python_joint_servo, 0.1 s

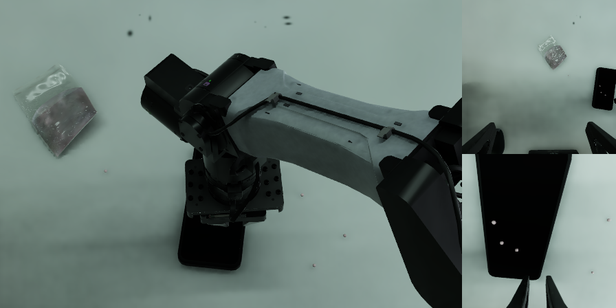R joints 43 106 75 -61 0 43, 238 -7 57, -3 -3 -100, 0 -100 3, 19. L joints 13 76 97 -85 5 12, 267 273 306, 45 1 -89, -1 -100 -2, 95. Camera -83 17 823, 47 -3 -88, -6 -100 0
right.servo_j([0.748, 1.856, 1.310, -1.063, -0.001, 0.747])
right.gripper.move(0.019)
left.servo_j([0.220, 1.323, 1.695, -1.484, 0.092, 0.214])
left.gripper.move(0.095)

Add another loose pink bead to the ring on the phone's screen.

right.servo_j([0.689, 1.636, 1.079, -1.025, -0.003, 0.685])
right.gripper.move(0.020)
